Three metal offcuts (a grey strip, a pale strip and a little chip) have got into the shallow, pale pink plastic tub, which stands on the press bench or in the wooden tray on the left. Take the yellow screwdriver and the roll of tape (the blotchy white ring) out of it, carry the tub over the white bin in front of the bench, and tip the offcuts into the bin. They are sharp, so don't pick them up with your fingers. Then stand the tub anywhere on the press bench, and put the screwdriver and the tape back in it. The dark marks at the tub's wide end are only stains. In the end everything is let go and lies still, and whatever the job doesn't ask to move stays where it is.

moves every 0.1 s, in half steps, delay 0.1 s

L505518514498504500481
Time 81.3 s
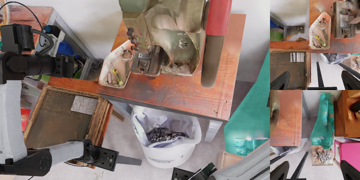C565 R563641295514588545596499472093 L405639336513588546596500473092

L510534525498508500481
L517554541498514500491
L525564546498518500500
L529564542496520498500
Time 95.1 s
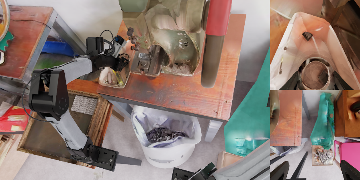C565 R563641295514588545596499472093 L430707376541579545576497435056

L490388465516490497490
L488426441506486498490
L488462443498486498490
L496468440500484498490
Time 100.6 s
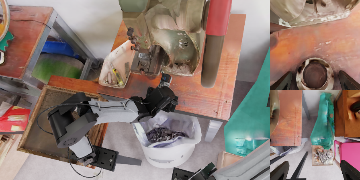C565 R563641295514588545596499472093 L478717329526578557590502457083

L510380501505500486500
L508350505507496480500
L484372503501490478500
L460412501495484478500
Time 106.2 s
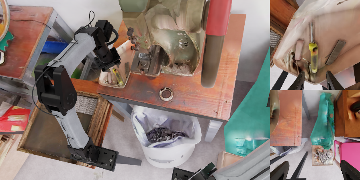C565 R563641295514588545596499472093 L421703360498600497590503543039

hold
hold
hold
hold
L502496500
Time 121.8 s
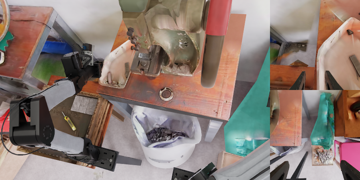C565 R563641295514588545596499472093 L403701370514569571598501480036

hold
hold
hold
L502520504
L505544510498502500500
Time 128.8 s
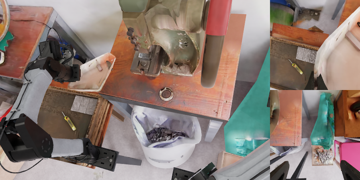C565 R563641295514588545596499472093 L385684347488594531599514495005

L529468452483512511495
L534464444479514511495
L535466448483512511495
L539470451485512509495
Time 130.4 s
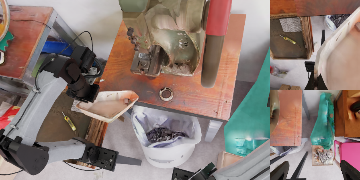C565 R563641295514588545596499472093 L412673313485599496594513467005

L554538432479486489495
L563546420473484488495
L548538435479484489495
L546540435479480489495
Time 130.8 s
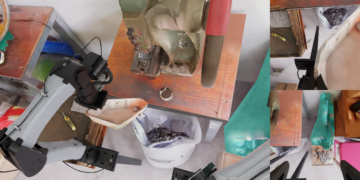C565 R563641295514588545596499472093 L419677305490599487595506470005

L550548433481476489495
L557554422477474487495
L542544435479478491495
L536546433479474491495
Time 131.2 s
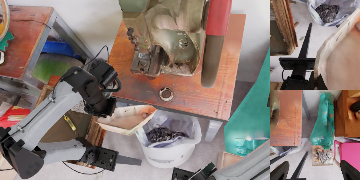C565 R563641295514588545596499472093 L427683298497598482598499478005

L535554430481470489495
L539562417477466487495
L534566414475462488495
L528568412473458488495
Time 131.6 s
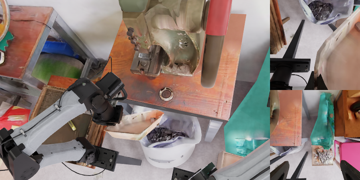C565 R563641295514588545596499472093 L433691290508597479599490491005

L519560421473462490495
L513558423469462490495
L513560425467460490495
L506548437459464491495
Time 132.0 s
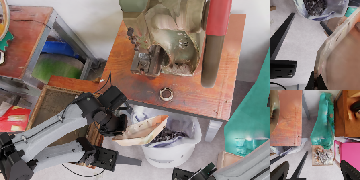C565 R563641295514588545596499472093 L437700283521595475598481510005

L501530454455470493495
L502520474451474489495
L501520482447476485495
L499520482447480481495
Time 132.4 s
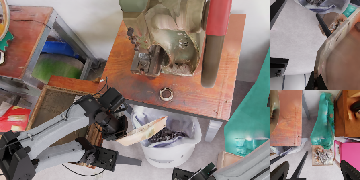C565 R563641295514588545596499472093 L438703281530587462593481531005

L501518482446484476495
L499518482448484473495
L501518484450484469495
L499516482452484467495
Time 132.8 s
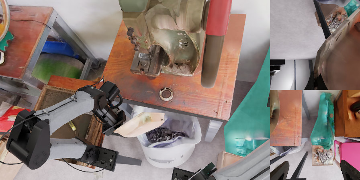C565 R563641295514588545596499472093 L437707284543573448587483547005

L499516482454482465495
L499516482455482463495
L499516484459480461495
L503508484472486468495
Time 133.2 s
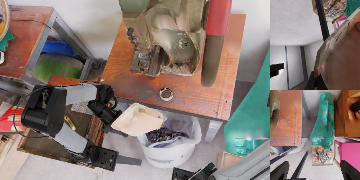C565 R563641295514588545596499472093 L435711284558553438578485560005

L505504490480488471495
L505502492480488473495
L503506492478486477495
L503504490481488479495
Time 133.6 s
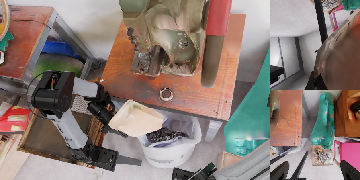C565 R563641295514588545596499472093 L434714284566540437573483566005

L503504490483488481495
L503506490483488481495
L503506488481486481495
L505500488485490485495
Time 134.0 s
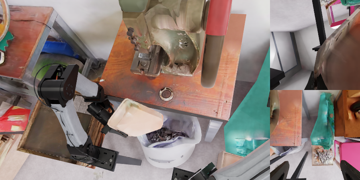C565 R563641295514588545596499472093 L433716285572530437569482570005

L505494488489492491495
L507490487492494495495
L507490486490494495495
L505490486490494497495
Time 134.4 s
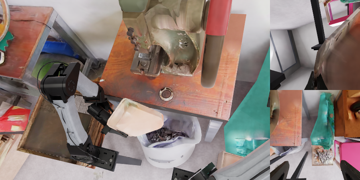C565 R563641295514588545596499472093 L433717285573528438568481571005

L505490486490494497495
L505490486490494497495
L505490486490494497495
L505490486490494497495
L493468484490500495495
L479446485489504491495
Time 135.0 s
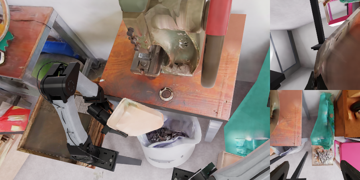C565 R563641295514588545596499472093 L433715285574526438567482572005

L458424497507510486495
L440412508527516482495
L437424514545520485495
L439442514551520491495
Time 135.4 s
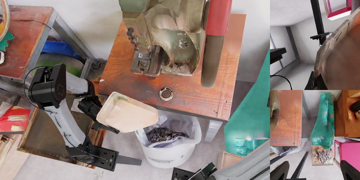C565 R563641295514588545596499472093 L425701289574526438567472569005

L447460510550518497495
L453468509548516503495
L459476511547514507495
L461480515545510511495
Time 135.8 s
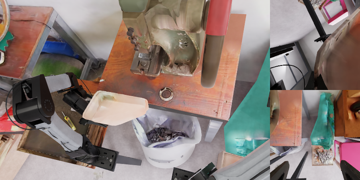C565 R563641295514588545596499472093 L417694294570546445571454553005

L463484516541506513495
L465486518539504515495
L465488520539504517495
L466492524539502519495
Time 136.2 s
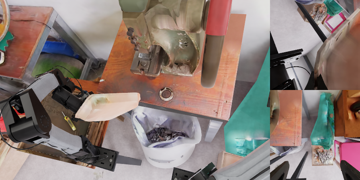C565 R563641295514588545596499472093 L411692299564565458577450540005

L464496530540500521495
L464498532540498521495
L464500536538498524495
L464500538538496524495
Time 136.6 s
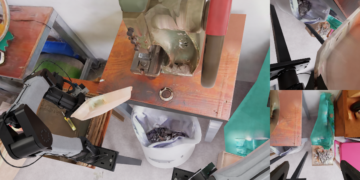C565 R563641295514588545596499472093 L404691306554581478583452528005

L465502542536494526495
L463504547534492526495
L465506552534492526495
L466508554532490526495
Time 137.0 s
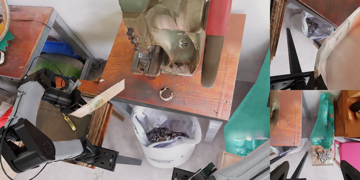C565 R563641295514588545596499472093 L397691316541591501590460518005

L470512556532490524495
L474518556530490524495
L484530555528490522495
L493540553523492520495
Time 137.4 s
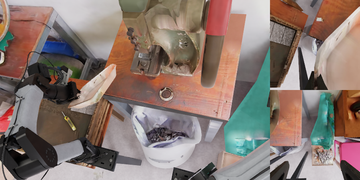C565 R563641295514588545596499472093 L389690331523593528595472513005

L506536524509494511495
L510540523509494511495
L511544541517496515495
L514540529513498511495
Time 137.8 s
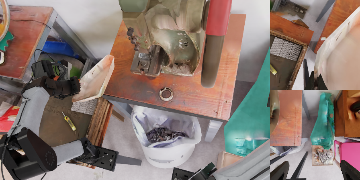C565 R563641295514588545596499472093 L388692342513589545598481510005

L520548527509498511495
L525554540515498515495
L524554526509498511495
L529564518507496512495
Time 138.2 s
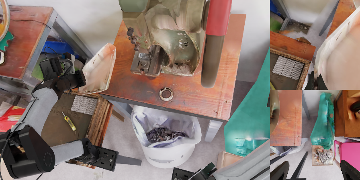C565 R563641295514588545596499472093 L390694352506581558599489507005

L534564532515498515495
L533560520509498511495
L535572508503496512495
L533570512509496511495
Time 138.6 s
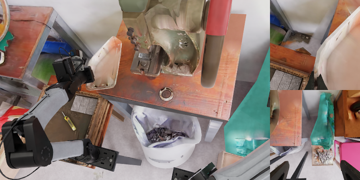C565 R563641295514588545596499472093 L395697361500572570600496504005

L528566502503496510495
L517578485492496507495
L511574485494496504495
L513574485494498502495
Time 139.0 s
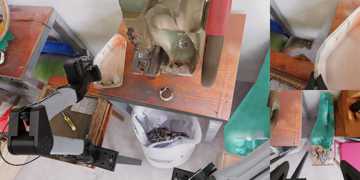C565 R563641295514588545596499472093 L398702366496566575600500505005

L513574479490498501495
L513562477490498501495
L510556475490498499495
L510552473490500499495
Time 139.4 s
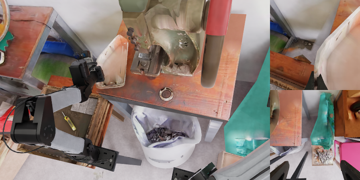C565 R563641295514588545596499472093 L399707367495565576600501505005

L508554473490500499495
L508556473490500499495
L510556473490500499495
L510554471488500499495
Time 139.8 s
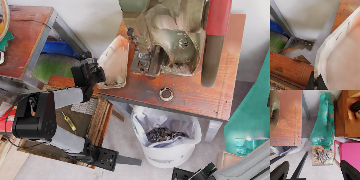C565 R563641295514588545596499472093 L399710367495565576600501506005

L510546469490500499531
L510538471490500499531
L510538471490500499519
L510538469490500499500
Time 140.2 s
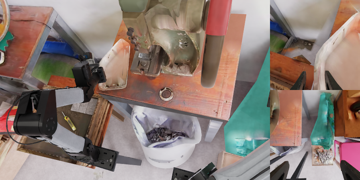C565 R563641295514588545596499472093 L399711367495565576600501506035

L510538469490500499500
L510538469488502499500
L510540469488502499500
L510538469488502499500
L510540469488502499500
L510538469488502499500
L510538469488502499500
L510538469488502499500
L510538469488502499500
L510538469488502499500
L510534473490502499500
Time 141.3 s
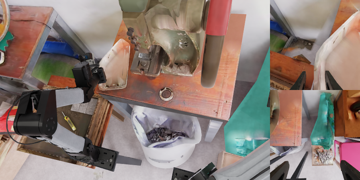C565 R563641295514588545596499472093 L399713366495566575600501506035

L507522484494500498500
L503510492
L502504496
L502504496
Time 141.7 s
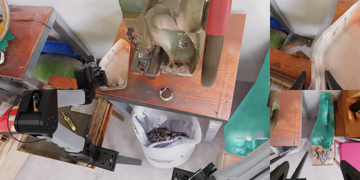C565 R563641295514588545596499472093 L399715364496568573600501505035

L502504496
L502504496
L502504496
L502504498
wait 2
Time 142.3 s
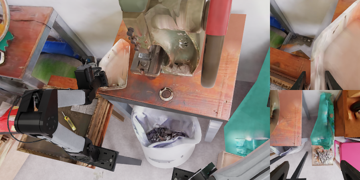C565 R563641295514588545596499472093 L400716363496569572600500505035

hold
hold
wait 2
L501452512506500500500
L502406524514500499500
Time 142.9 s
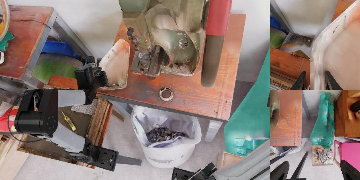C565 R563641295514588545596499472093 L400716362496570571600501505035

L493358518518500499500
L487328517522500499500
L468350496516498499500
L453380481510496497500
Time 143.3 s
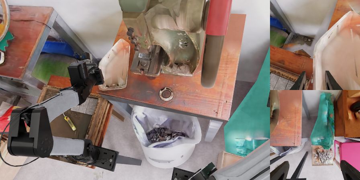C565 R563641295514588545596499472093 L399699360495569572600500506035

L438434472500492498522
L438466474496492496522
L436486474492494495510
L457482487
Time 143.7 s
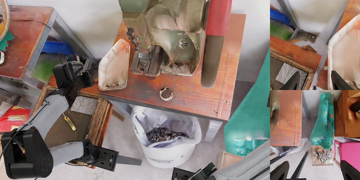C565 R563641295514588545596499472093 L387697352490576565599500515056

L461486487498498496500
L457496481494494494500
L444508470488490495500
L457504481492494495500
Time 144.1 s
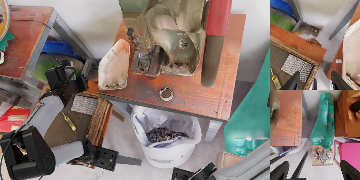C565 R563641295514588545596499472093 L380700346488581558597499522056

L457512479492494495500
L452520473487492493500
L445530464483488491500
L460520475487492493500
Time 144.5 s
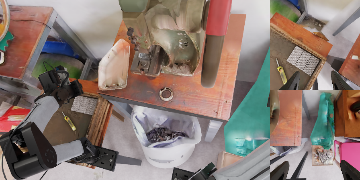C565 R563641295514588545596499472093 L371706340486586549595498531056

L460518475490492495500
L452520469489490493500
L441528460486486493500
L460518475490492495500
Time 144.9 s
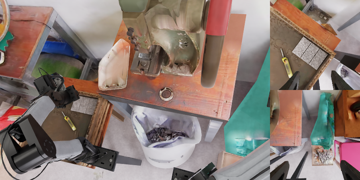C565 R563641295514588545596499472093 L364712333485591539592498540056

L462516476492494495500
L452520471489490493500
L441528460487486493500
L457512479494492494500
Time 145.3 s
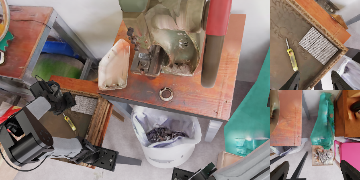C565 R563641295514588545596499472093 L358719326486595528588498548056

L453508483496492496500
L444514478494490496500
L442520470492486495500
L444522470492488497500
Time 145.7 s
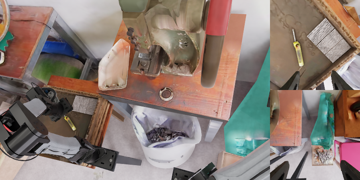C565 R563641295514588545596499472093 L352724319489597520584498555056

L442520474492488499500
L448524473492490499500
L452522477494492498500
L459516483496494500500
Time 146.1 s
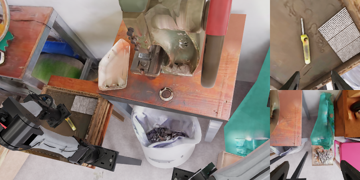C565 R563641295514588545596499472093 L348731313493599513579498561056

L462514497
L464512504502498506500
L466512508502500506500
L468508506
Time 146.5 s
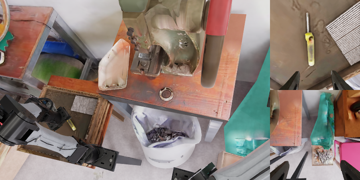C565 R563641295514588545596499472093 L346735312493599511578499562056

L470506506
L470504506504498506500
L470504508504498504500
L472506506
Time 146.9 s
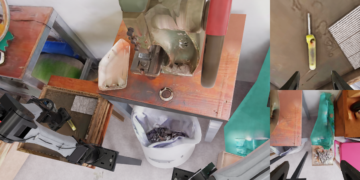C565 R563641295514588545596499472093 L345738312492599511578499563056

L474502506
L472494508504500506500
L473490510504500506500
L474490508504500506500
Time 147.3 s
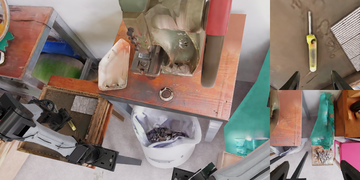C565 R563641295514588545596499472093 L344739311492599511578499563056

L476490508
L476490508
L476490506
L478490505
L478490505
L478490505
L478490505
L478490505
